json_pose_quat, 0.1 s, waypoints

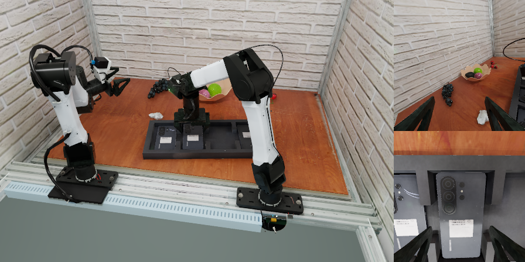R 273 -12 57, 24 2 -97, 18 -98 2, 86. L 359 286 228, 79 -61 10, -58 -78 -24, 76. Camera -601 -174 701, 80 13 -59, 16 -99 0
{"right": {"position": [0.273, -0.012, 0.057], "rotation": [0.001, -0.989, -0.090, -0.120], "gripper": 0.086}, "left": {"position": [0.359, 0.286, 0.228], "rotation": [0.152, 0.603, -0.295, 0.726], "gripper": 0.076}}

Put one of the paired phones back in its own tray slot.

{"right": {"position": [0.276, -0.010, 0.049], "rotation": [-0.001, -0.988, -0.090, -0.122], "gripper": 0.092}, "left": {"position": [0.359, 0.286, 0.227], "rotation": [0.154, 0.606, -0.299, 0.721], "gripper": 0.077}}
